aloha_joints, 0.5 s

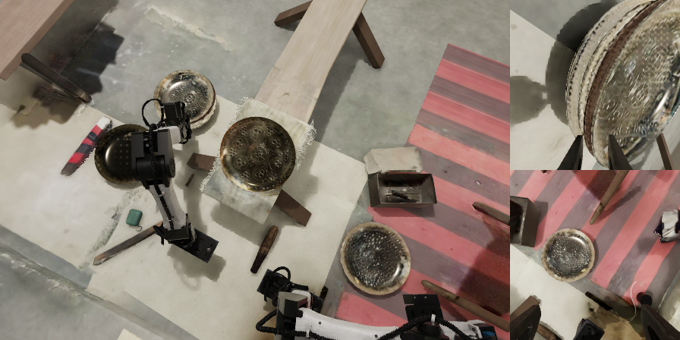R joints -70 76 98 -83 -7 -12, 116 -456 472, 28 -40 -87, -83 -56 -1, 94. L joints 34 122 60 6 0 -90, 381 460 116, 46 32 -83, 69 47 56, 24. Camera 67 -32 1218, 24 13 -96, 47 -88 0
[0.593, 2.121, 1.042, 0.099, -0.006, -1.577, 0.25, -1.217, 1.333, 1.713, -1.449, -0.124, -0.211, 1.00]

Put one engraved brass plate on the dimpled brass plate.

[0.592, 2.181, 1.086, 0.126, -0.003, -1.570, 0.07, -1.217, 1.333, 1.713, -1.449, -0.124, -0.211, 1.00]
